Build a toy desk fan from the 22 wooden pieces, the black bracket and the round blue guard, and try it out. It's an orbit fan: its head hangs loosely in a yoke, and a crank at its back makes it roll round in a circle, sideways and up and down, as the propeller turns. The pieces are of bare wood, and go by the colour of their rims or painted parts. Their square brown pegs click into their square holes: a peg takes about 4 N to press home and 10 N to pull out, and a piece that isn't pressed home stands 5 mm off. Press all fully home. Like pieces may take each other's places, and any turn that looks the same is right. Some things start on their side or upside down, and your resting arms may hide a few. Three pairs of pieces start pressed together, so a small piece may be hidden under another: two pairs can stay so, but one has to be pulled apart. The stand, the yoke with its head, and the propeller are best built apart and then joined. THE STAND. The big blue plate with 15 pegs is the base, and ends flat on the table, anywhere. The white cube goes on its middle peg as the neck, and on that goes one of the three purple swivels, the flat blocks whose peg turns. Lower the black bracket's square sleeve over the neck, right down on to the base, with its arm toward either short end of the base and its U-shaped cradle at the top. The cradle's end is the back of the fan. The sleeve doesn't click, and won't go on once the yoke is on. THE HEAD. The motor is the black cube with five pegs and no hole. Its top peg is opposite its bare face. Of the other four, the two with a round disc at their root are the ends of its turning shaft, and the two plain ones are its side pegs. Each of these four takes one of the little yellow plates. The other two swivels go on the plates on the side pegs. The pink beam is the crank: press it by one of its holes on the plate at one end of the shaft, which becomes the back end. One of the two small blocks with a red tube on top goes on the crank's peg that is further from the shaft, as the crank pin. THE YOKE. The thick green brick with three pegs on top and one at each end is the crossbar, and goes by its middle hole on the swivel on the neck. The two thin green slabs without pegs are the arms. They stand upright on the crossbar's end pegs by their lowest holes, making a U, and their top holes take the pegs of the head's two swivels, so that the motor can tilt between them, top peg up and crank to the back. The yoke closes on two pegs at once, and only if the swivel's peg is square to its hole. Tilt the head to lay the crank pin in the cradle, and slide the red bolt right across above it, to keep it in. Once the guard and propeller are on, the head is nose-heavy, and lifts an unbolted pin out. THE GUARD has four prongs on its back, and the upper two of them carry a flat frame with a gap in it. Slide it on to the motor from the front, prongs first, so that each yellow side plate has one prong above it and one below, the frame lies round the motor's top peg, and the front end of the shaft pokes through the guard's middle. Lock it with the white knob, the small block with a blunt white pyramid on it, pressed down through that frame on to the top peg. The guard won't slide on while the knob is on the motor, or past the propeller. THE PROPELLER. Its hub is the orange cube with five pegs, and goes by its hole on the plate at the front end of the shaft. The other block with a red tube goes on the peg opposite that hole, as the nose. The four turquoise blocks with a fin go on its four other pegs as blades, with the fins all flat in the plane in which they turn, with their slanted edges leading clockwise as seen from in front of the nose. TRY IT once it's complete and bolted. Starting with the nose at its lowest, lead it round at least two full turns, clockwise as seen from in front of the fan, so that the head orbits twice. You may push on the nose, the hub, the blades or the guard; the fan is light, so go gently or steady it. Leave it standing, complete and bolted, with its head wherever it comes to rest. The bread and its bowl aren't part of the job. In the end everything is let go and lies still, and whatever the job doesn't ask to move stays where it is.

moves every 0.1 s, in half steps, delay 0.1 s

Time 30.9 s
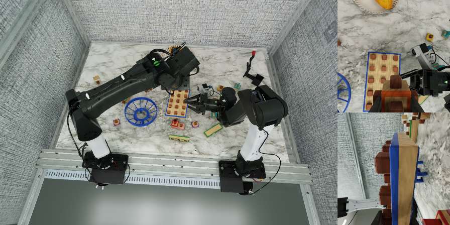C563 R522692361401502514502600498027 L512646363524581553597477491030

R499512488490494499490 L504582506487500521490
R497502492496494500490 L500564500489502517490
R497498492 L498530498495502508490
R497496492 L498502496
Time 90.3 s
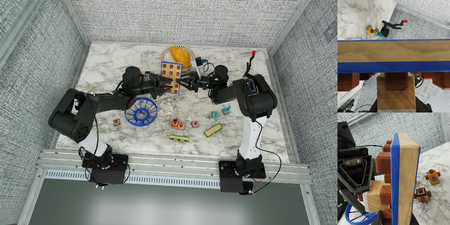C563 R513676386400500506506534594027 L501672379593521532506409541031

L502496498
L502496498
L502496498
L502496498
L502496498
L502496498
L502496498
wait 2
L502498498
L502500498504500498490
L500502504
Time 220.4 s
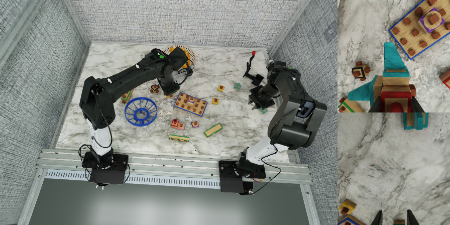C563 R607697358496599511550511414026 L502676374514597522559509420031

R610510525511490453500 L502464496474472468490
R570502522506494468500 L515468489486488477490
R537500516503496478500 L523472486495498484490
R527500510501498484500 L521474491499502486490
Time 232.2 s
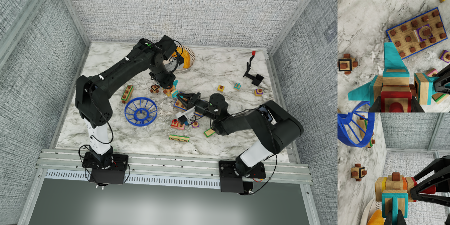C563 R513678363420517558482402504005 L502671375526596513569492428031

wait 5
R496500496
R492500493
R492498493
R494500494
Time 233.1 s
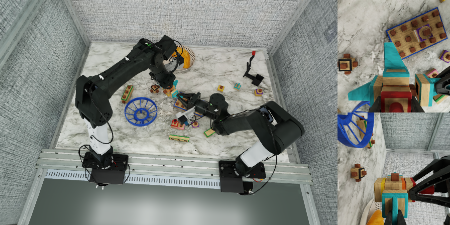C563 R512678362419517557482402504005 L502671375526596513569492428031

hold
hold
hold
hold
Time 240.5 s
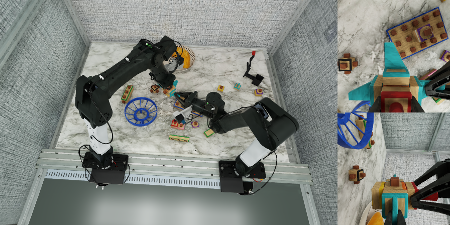C563 R510679365420517557482402503005 L502672375525596514569492428031

L494500504
L494500504
L496500504
L496500504
L496500504
L496500504
L496500504
L496500502
L496500502
L496500502
L496500502
L496500502
L496500502
R502500504 L504500494500502500490
R505500508500502500496 L511500485496504496490
R504500506500502500516 L511500485496504496490
R502500504500502500516 L511500487498504496490
R502500504500502500512 L513500485496506496490
R502496506 L525500476494508492490
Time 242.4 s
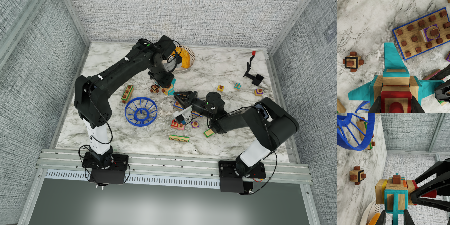C563 R509679364419517556482402504019 L499672377522596517571496430031

R503496508 L532500470491510491490
R503494508 L534500470489512489490
R514492499 L533500480481498481490
R528492492 L532502492472486474490
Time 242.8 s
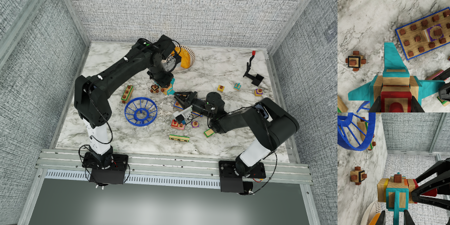C563 R509679364419517556482402504020 L500671376523596516572494430031

R563494484490510505500 L535504512456462463490
R589502478478514505500 L540508530441446456490
R600512492451530513500 L543514541427434451490
R595532506423542521500 L547516539419432449490
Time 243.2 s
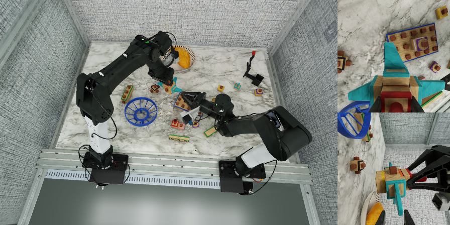C563 R523675362424517563486401510020 L502672382538592505582469452030

R589548520408554528500 L548512525427444455490
R594566530398564531500 L549506519437456460490
R599572538396572533505 L543498507456474471490
R599564542400578536505 L534496502473486478490
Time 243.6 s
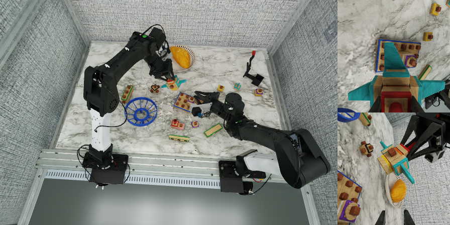C563 R536678365438534571509414550022 L504674388553584492584446488031

R599554544408584540500 L526498498483494485490
R601554542412590542500 L520502499487498489490
R603552540419594543500 L516502499489500491490
R605552539425598543500 L514504499490502493490
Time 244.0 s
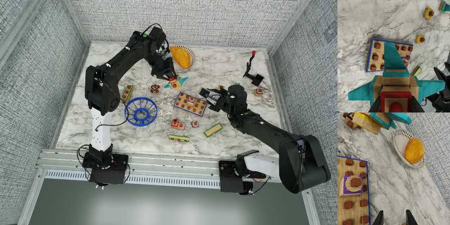C563 R550683373459554574549445567024 L506673388556582491582443493031

R605556539430602541500 L512504499492502493490
R605554537434604540500 L506506498494502496490
R605550539442608538500 L502504496
R607546539448612535500 L498502496
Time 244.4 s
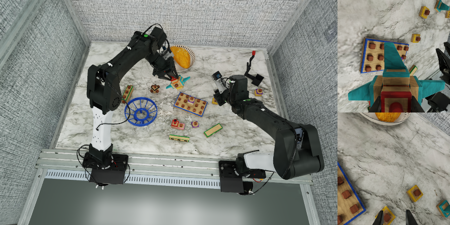C563 R565688381481571568586479546024 L508674388559580488580440494031

R609546537454614533500 L498504498
R610548535458616529500
R610548533463616524500
R608546531467614520500
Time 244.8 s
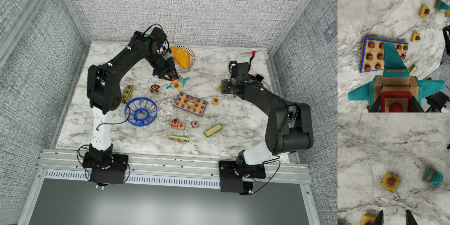C563 R580693390503583556600500496024 L508674388559580488580440494031

R598542526477586512500
R589538520484560505500
R560530502488534499500
R534520500492518497500
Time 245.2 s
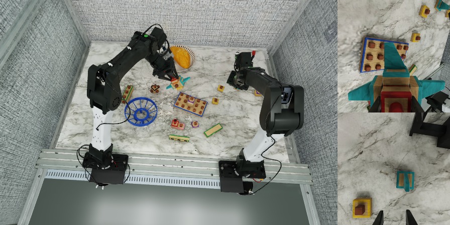C563 R593698395515588545592505460024 L508674388559580487580440494031

R514512499494508494500
R508508501496504494500
R508508503496504494500
R508508503496504494500
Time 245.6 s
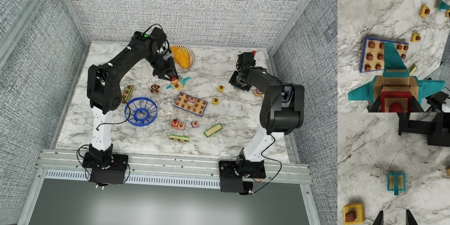C563 R594699394516588544591505458024 L508674388559580487580440494031

R506508502496502496500
R504508498
R502504498
hold
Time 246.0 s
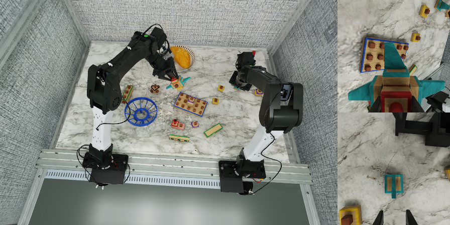C563 R595700394518589542590502457024 L508674388559580487580440494031

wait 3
R502510506
R505518512
R512534523502498500500
R514544535506498500500
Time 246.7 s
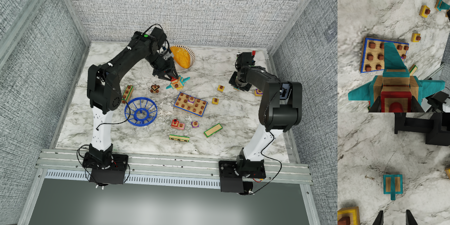C563 R595702395518590541590501456024 L508674388559580488580440494031

R515538539508496501500
R516530537508496501500
R512514531510496501500
R506504528510496503500
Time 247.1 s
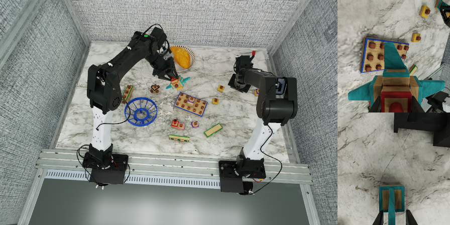C563 R597709398519590540590500456024 L508674388559580488580440494031

R499498522508496503500
R499498516506496504500
R499498512506496504500
R499498510504496504500
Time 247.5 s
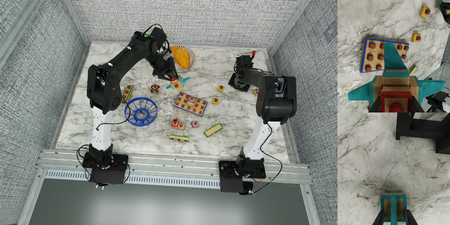C563 R598710400519589542590501457024 L508674388559580488580440494031

R499500508504496504476
R498500506504496504476
R498500506502498502492
hold
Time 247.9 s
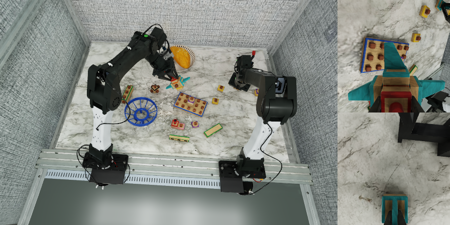C563 R598709401518588544591503458005 L508674388559580488580440494031

hold
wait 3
R500488498
R500474498
R475444488499484492496
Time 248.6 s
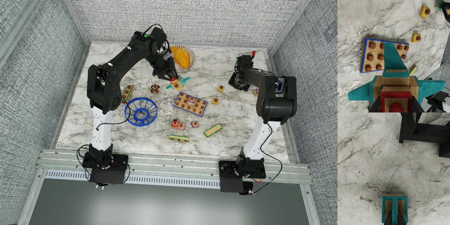C563 R597710401517588543591503458005 L508674388559580488580440494031

R450416477499466484496
R425404463500442468496
R407406452501422456496
R406430438497412446496
